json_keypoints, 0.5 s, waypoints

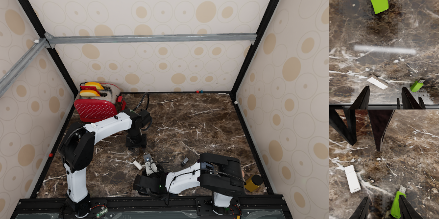R 172 4 43, 77 23 -60, 34 -93 9, 45. L 255 70 63, -17 -6 -98, 8 -100 5, 45. Camera -147 -57 867, 65 -1 -76, -2 -100 0
{"right": {"points": [79.5, -22.8, 114.8, 160.6, 34.8, 40.3, 183.1, -26.1, 46.1]}, "left": {"points": [275.3, 77.1, 180.7, 258.1, 37.4, 64.1, 252.9, 102.5, 61.1]}}

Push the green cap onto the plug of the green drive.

{"right": {"points": [71.8, -15.8, 127.3, 169.8, 25.0, 62.3, 175.8, -40.9, 63.6]}, "left": {"points": [314.5, 77.5, 183.5, 288.0, 51.8, 64.8, 311.3, 113.1, 64.4]}}
